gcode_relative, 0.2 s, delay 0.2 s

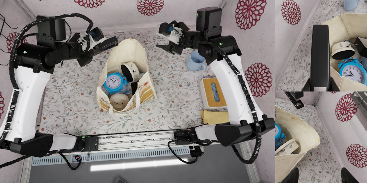R 380 -130 367, 52 71 -47, 83 -31 45, 62. L 356 128 354, 51 -54 -67, -86 -39 -33, 25. Camera -9 -17 845, 33 -1 -94, -7 -100 -1

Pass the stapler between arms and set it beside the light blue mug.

T1 G91 G1 X-1.2 Y7.9 Z9.2 A-0.5 B-0.2 C3.1 S62.2
T2 G91 G1 X6.4 Y-12.9 Z0.4 A0.4 B-1.5 C-4.3 S0.0
